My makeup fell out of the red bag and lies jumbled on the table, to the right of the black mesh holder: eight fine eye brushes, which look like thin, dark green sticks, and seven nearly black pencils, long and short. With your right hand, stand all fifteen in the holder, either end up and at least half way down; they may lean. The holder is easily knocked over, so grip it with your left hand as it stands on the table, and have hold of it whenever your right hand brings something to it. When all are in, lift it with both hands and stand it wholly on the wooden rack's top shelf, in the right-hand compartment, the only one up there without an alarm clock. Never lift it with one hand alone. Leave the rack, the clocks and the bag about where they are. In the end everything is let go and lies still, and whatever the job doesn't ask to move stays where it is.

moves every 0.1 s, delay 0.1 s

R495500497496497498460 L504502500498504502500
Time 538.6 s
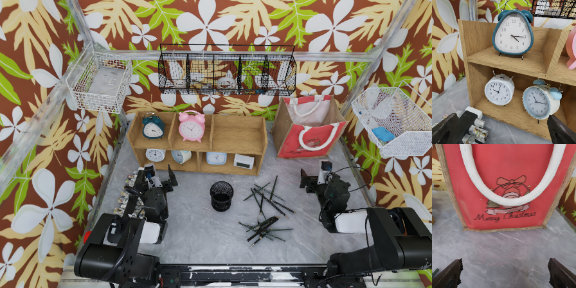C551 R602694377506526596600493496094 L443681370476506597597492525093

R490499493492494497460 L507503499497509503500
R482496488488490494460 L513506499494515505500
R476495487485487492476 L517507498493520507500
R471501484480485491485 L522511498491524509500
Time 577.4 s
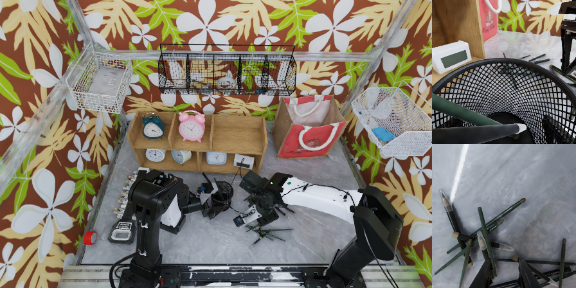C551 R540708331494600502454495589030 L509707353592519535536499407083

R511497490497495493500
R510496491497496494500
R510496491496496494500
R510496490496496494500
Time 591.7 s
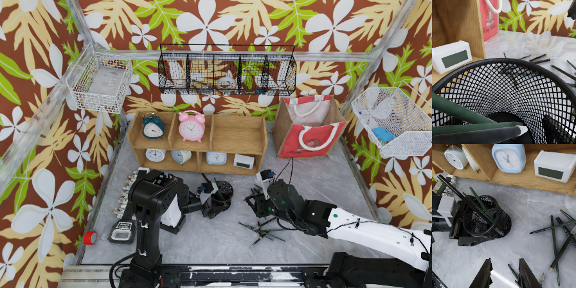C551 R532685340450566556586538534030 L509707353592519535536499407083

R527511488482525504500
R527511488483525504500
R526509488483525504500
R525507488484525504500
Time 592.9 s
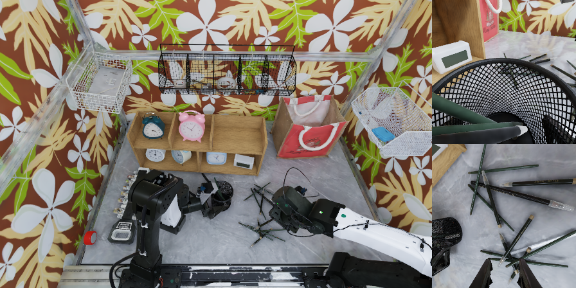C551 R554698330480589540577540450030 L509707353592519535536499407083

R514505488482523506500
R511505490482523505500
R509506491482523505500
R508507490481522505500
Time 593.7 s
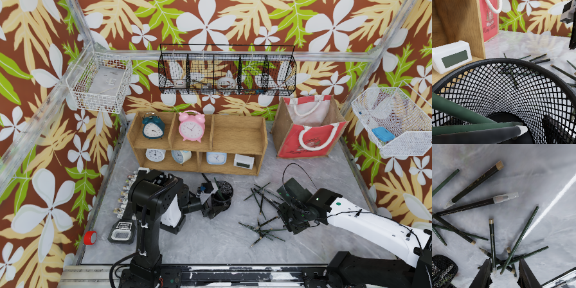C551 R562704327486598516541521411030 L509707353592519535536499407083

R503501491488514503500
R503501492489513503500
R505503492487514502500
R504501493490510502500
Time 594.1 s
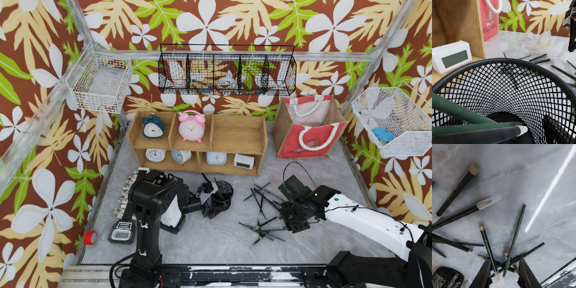C551 R563706326485598508527512404030 L509707353592519535536499407083

R504500492490510502500
R503500492489511502500
R503500493490509502500
R502499493493506501500
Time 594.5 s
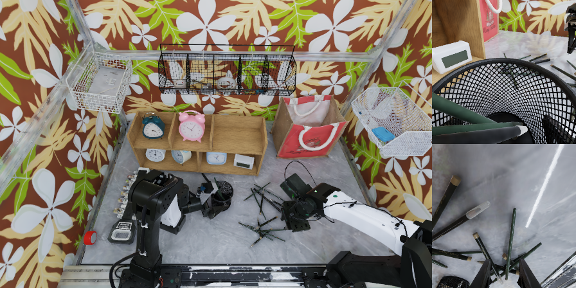C551 R564708325484599502516505401030 L509707353592519535536499407083

R500496494496503501500
R500496494497502500500
R501496495497501500500
R501496495497501500500
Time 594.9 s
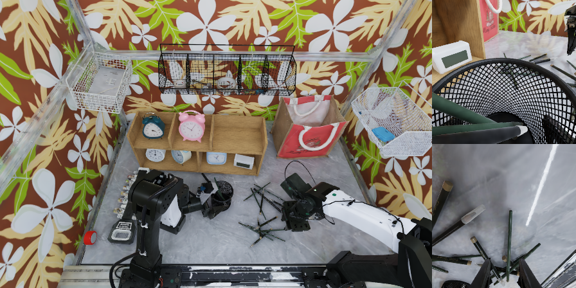C551 R565708325483599500513502401030 L509707353592519535536499407083

R501496496
R500496497
R500497499
R500498500
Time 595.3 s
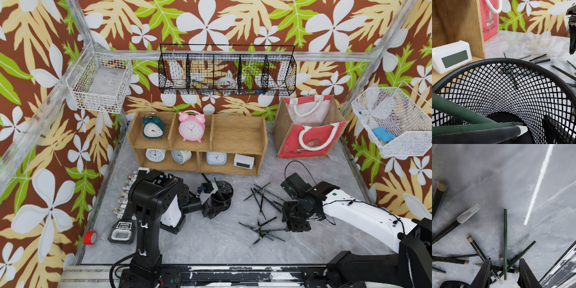C551 R565707323483599498512500401030 L509707353592519535536499407083

hold
hold
hold
R500503501501500500493
R500506500501500500493
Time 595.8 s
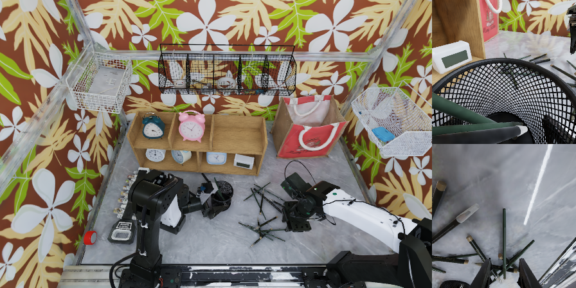C551 R565707323483599497512499401029 L509707353592519535536499407083

R500509500
R501512500
R502514498
R502515498
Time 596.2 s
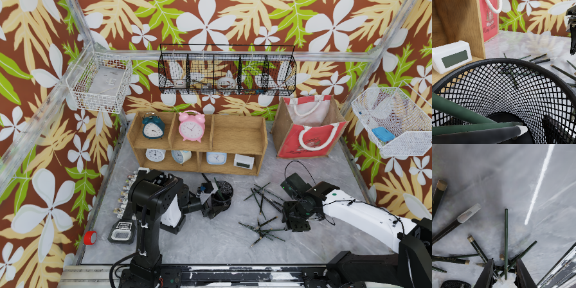C551 R564708324483598498512501401024 L509707353592519535536499407083

R501514498
R501514499
R501516498
R502517498
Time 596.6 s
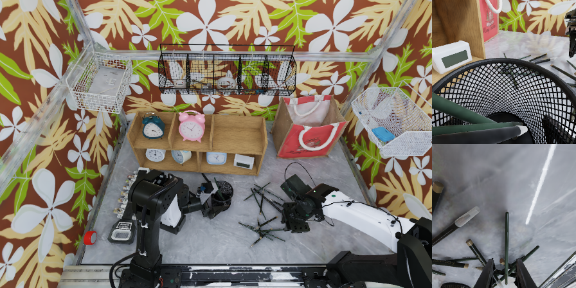C551 R564710324482598499512502401024 L509707353592519535536499407083

R502518497
R502518498
R502518498
R502517498
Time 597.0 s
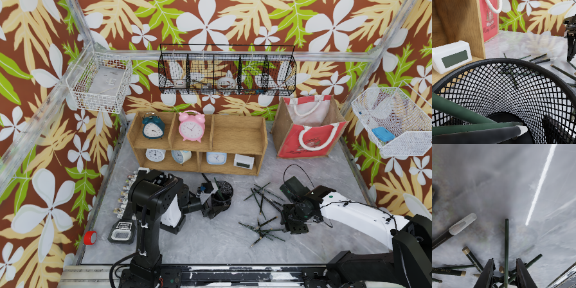C551 R564713324482598499512501401024 L509707353592519535536499407083

R502517498
R502516498
R502517498
R502517498
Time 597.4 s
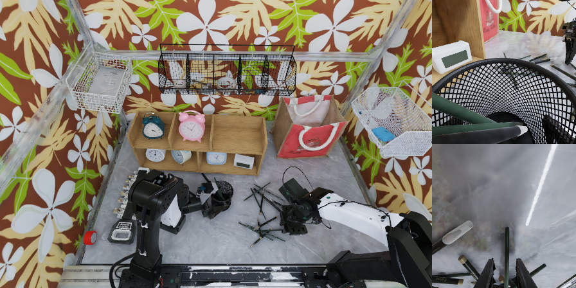C551 R564716324482598499512501401024 L509707353592519535536499407083

R502517497
R502517497
R502517497
R500500500500500500500
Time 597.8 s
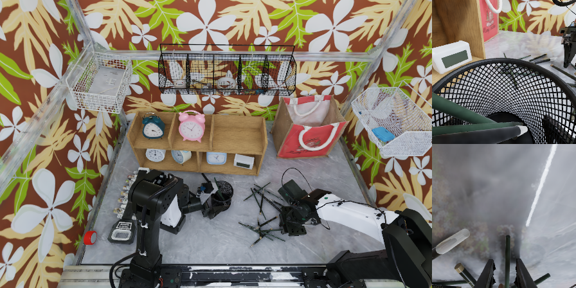C551 R564718324482598499512501401024 L509707353592519535536499407083

hold
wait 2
R500501501500500500485
R500501501500500500485
R500500501500500500492
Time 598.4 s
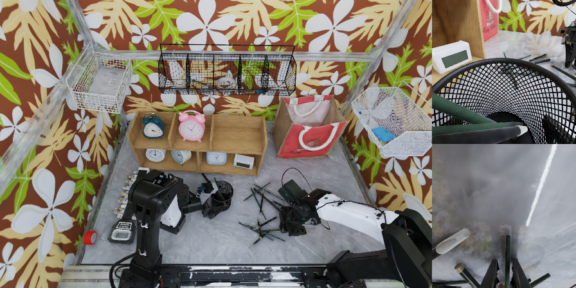C551 R564718324482598499512501401012 L509707353592519535536499407083

hold
R500501501
hold
R500501500500500500494
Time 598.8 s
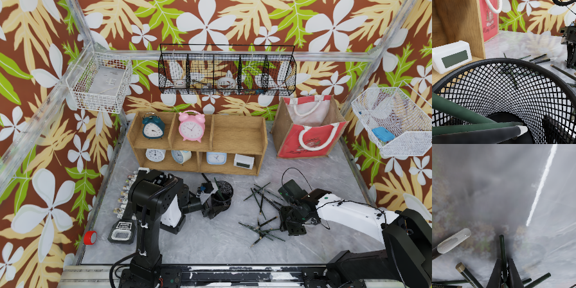C551 R564718324482598499512501401007 L509707353592519535536499407083

R500501500500500500494
R500490500
R500479500
R500466500
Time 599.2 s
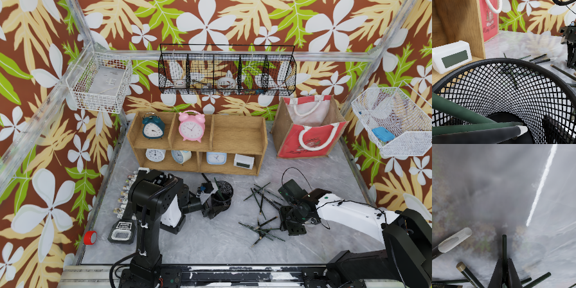C551 R564717324482598499512501401005 L509707353592519535536499407083

R501458497
R504463493
R506470489497500498496
R507484488496500497496
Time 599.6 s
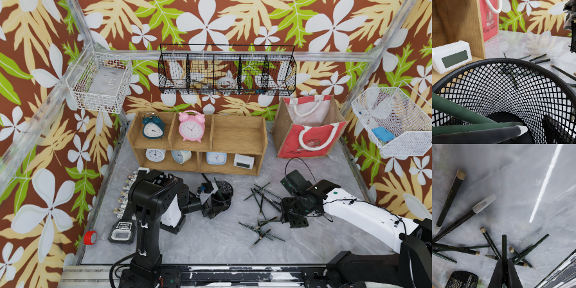C551 R562704327480598503512505401005 L509707353592519535536499407083

R506493489496500497496
R505498491497500498496
R503499494
R502499496
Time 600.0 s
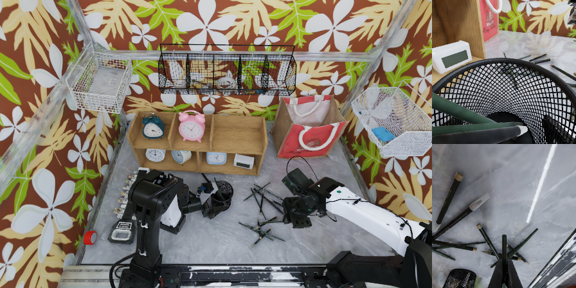C551 R564702325482598500512502401005 L509707353592519535536499407083

R501498496
R501498497
R501498498
hold
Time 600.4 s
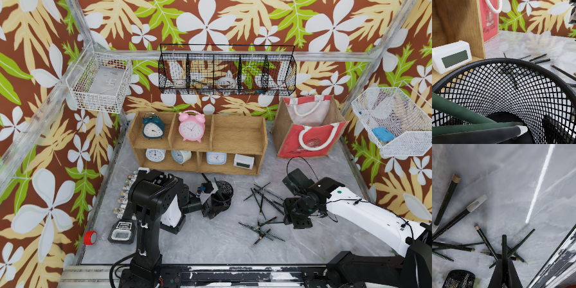C551 R564702324482598499512501401005 L509707353592519535536499407083

hold
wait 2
R496496503503496499496
R492493505507492497496
R487488508511487495496
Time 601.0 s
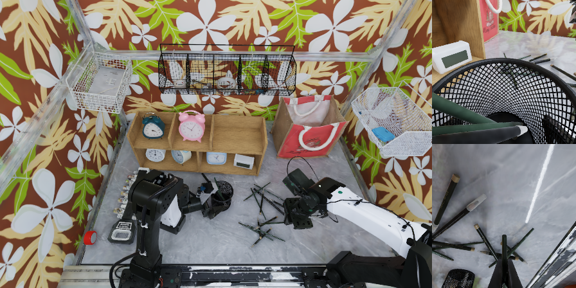C551 R563701324482598500513502401005 L509707353592519535536499407083

R486486511515484493496
R486484514518483491496
R487484515519482490496
R487483517520481490496
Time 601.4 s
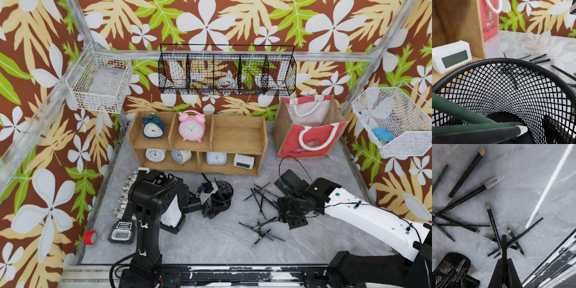C551 R557696326485598510529514405005 L509707353592519535536499407083

R488483518520481489496
R487484519520481489496
R486484520520480489496
R486485520521480488496
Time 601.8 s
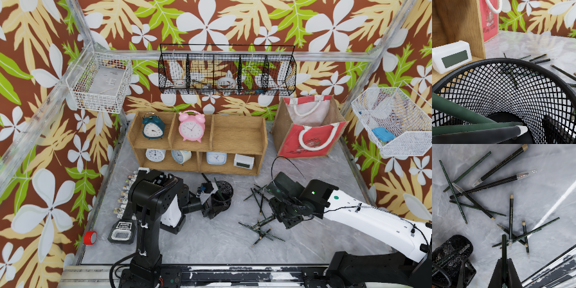C551 R552690328488596524547527416005 L509707353592519535536499407083

R485484521521480489496
R483482521522480489497
R481481522522480489496
R480480522523480490496
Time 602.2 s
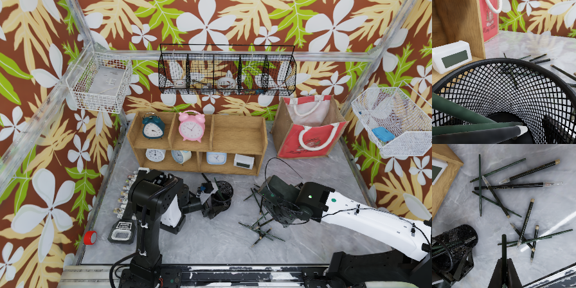C551 R547685331490592538565535433005 L509707353592519535536499407083

R480480523523480490496
R480480523523480490496
R478478523524480490496
R476477522524480490496
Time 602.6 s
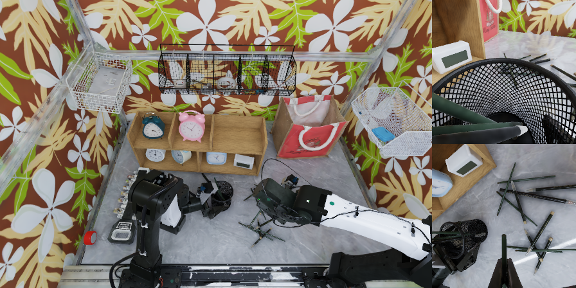C551 R542680334488585551580539454005 L509707353592519535536499407083

R475476522524480491496
R475475522524480491496
R475474522524480491496
R474474521524479491496
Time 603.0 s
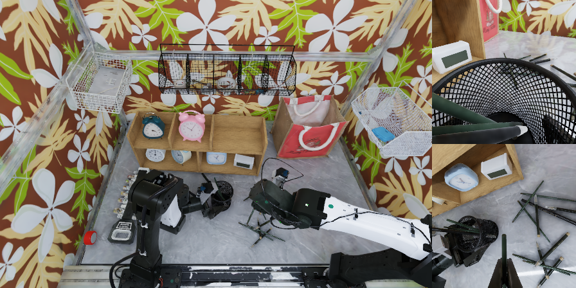C551 R537675338482576563590539479005 L509707353592519535536499407083

R474474520524479492496
R474474519524479492496
R474475517524480492496
R475475516524480492497
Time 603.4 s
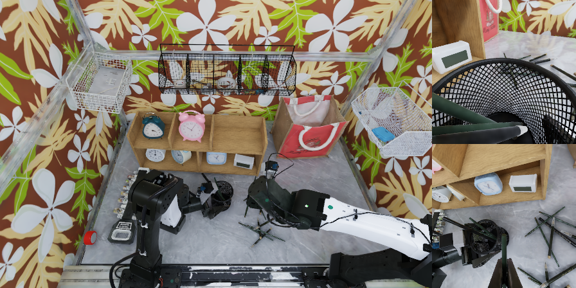C551 R530669343473565571594534505005 L509707353592519535536499407083

R475474516524480492497
R475473515524479493496
R475473515524479493497
R471475516522479494496
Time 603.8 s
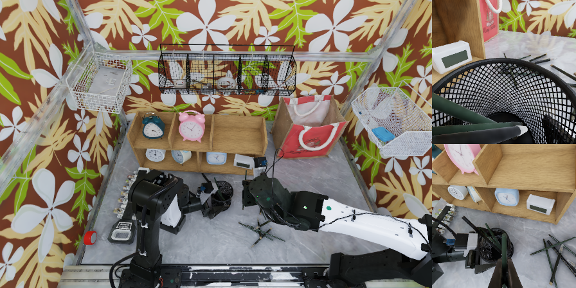C551 R523664346463554575593522530005 L509707353592519535536499407083

R468477519522480495496
R460485523520481496496
R453493525518482496497
R458495522514486498496
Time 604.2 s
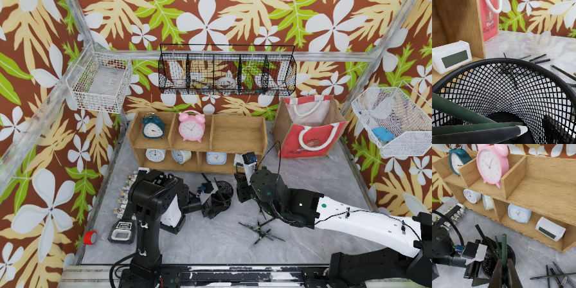C551 R516660351453546576587508549005 L509707353592519535536499407083

R461496520514488501497
R464496519514489504496
R472509514512492504496
R481523509509495504496
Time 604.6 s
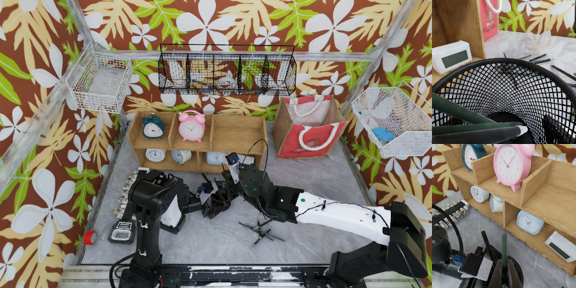C551 R506665355447542573581500559005 L509707353592519535536499407083

R490518504507497504496
R494523502506498505496
R495522502506498506497
R495521501505499505497
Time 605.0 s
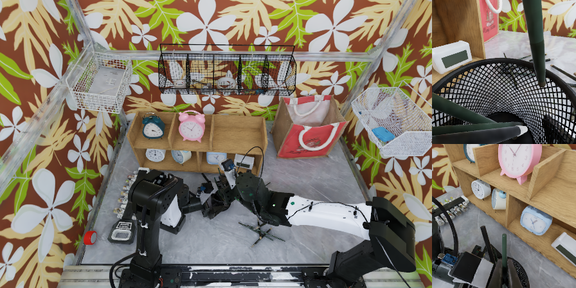C551 R505674356445541573579498561005 L509707353592519535536499407083

R495521501504499504496
R495515501505499505496
R497513502505499505497
R497513501504499505496
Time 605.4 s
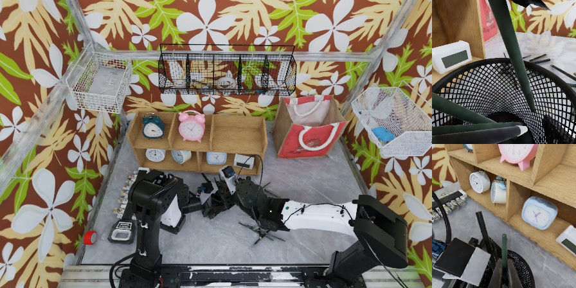C551 R505683355445540573579498561005 L509707353592519535536499407083

R496509501504499505496
R496506502504499505497
R497506501504499504497
R497507501504499503497
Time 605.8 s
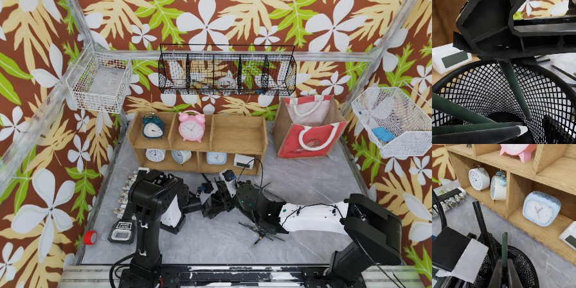C551 R505686355444539573579498561005 L509707353592519535536499407083

R498508500503499503496
R498509500503499503497
R498507500503499503497
R498504500503499503497
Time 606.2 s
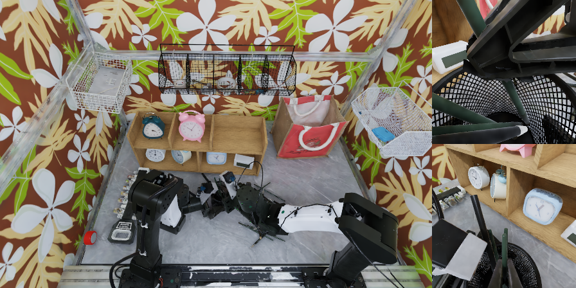C551 R505689355444538573579498561005 L509707353592519535536499407083

R497501500503499503497
R497500500503499503497
R498501500503499502497
R498501500503499502497
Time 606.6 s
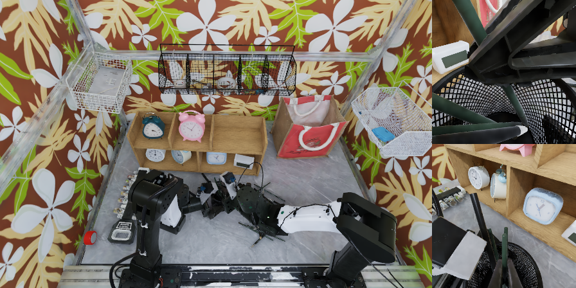C551 R505689355444538574579499561005 L509707353592519535536499407083

R498501500
R497498500
R498496501
R498496500
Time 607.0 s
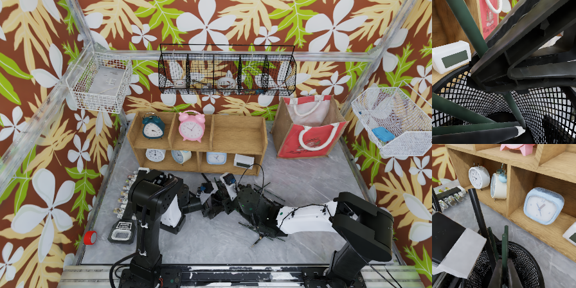C551 R505690355443536574579498562005 L509707353592519535536499407083

hold
hold
hold
hold
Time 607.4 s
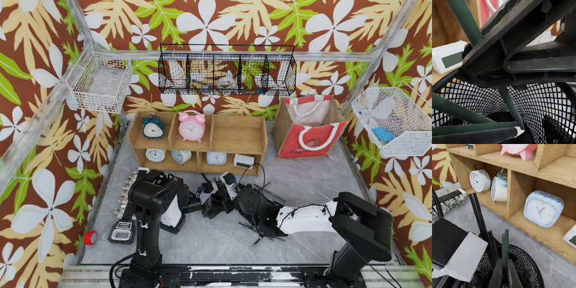C551 R505689356443534574579498562005 L509707353592519535536499407083

R500501499499500499516
R500501499499500499516
R501501500499500499513
hold
hold
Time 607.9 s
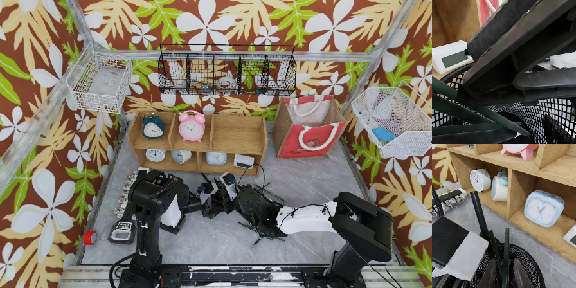C551 R505690355443535574579498562019 L509707353592519535536499407083

hold
R505490495499501501500
R510480489499502501500
R516465479498503502500
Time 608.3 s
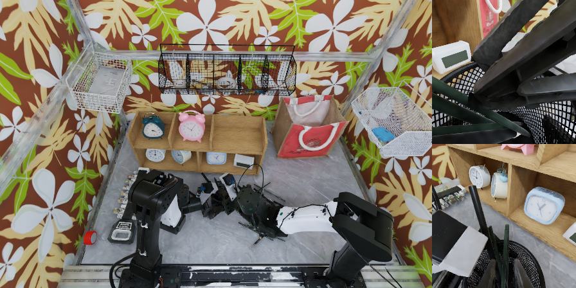C551 R505690354443537573578497562019 L509707353592519535536499407083

R522456473497505503500
R529461473495508502511
R534472476492511499511
R539490483488515498506
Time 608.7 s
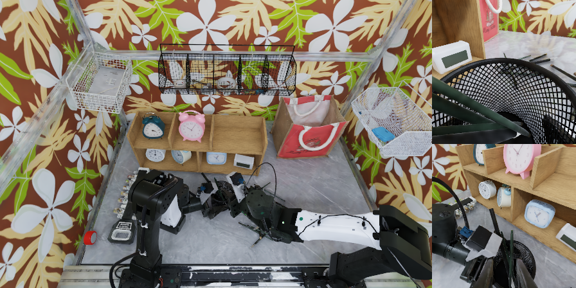C551 R509674345441534573579503562027 L509707353592519535536499407083

R541500488485518498500
R543506493483521500500
R544509495482523502500
R545510495482524503500
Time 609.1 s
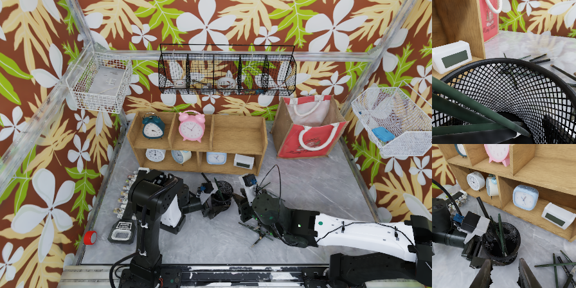C551 R520674340452546575586509550030 L509707353592519535536499407083

R545509495482524503500
R546508495482525504500
R546508495483525504500
R547508495483525504500
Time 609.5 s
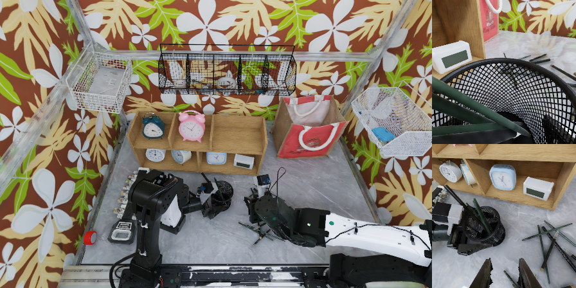C551 R531678337465559573594519530030 L509707353592519535536499407083

R548508496483526503500
R547508495482525503500
R546508493482524504500
R545510491481523504500
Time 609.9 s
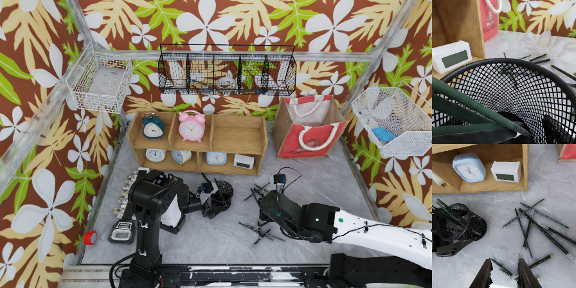C551 R543681336480570568597524504030 L509707353592519535536499407083

R544510489481523504500
R542509488481522504500
R542509487481522504500
R540509487481522504500
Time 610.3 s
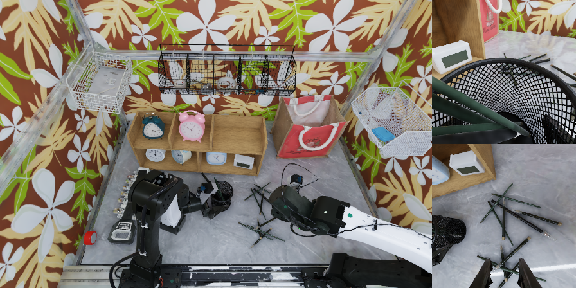C551 R556684334491582557594526477030 L509707353592519535536499407083

R538510487481521504500
R527513490480520504500
R518516492480520504500
R503521496480520504500
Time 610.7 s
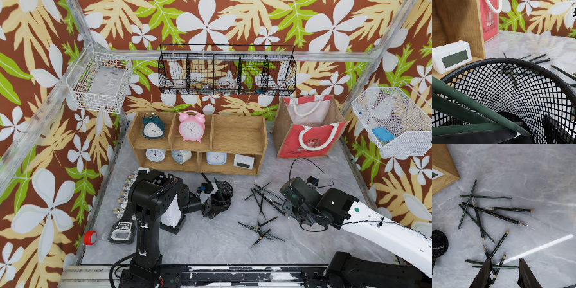C551 R567688333499591542585523453030 L509707353592519535536499407083

R494526498481520504500
R489527501481521504500
R488524503483521505500
R490514504489517504500
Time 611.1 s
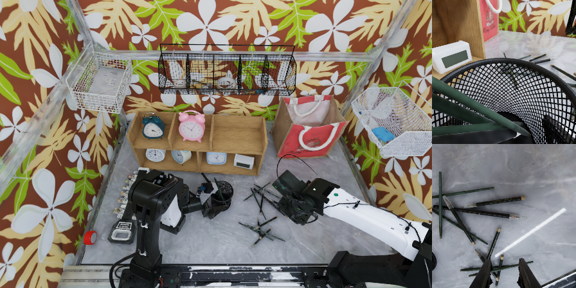C551 R565697332503597522574512434030 L509707353592519535536499407083

R491512503491515504500
R493510503491513503500
R494511503491513502500
R496510503492512502500
